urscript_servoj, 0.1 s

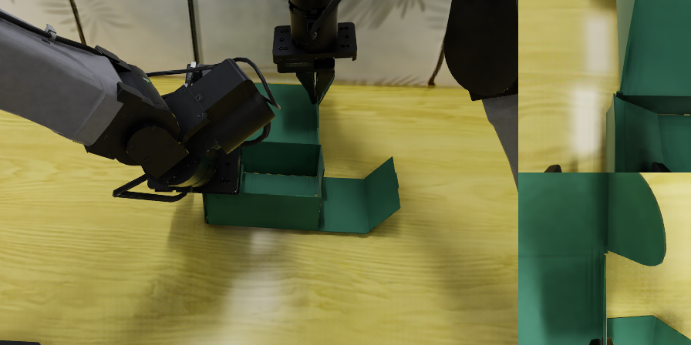R joints 35 133 124 -83 6 35, 372 -72 101, 2 -10 -99, -2 -99 10, 2. L joints -57 95 48 -18 -30 -50, 265 69 58, 63 -3 -78, -2 -100 2, 56. Camera -148 -21 514, 67 3 -75, 5 -100 0
servoj([0.6039, 2.3162, 2.1643, -1.4480, 0.1101, 0.6195]) # right
rq_move(250) # right
servoj([-0.9984, 1.6598, 0.8435, -0.3104, -0.5280, -0.8729]) # left
rq_move(101) # left

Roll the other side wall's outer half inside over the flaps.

servoj([0.6012, 2.3194, 2.1468, -1.4469, 0.0930, 0.6161]) # right
rq_move(255) # right
servoj([-0.9990, 1.7050, 0.8364, -0.2924, -0.5349, -0.8704]) # left
rq_move(133) # left
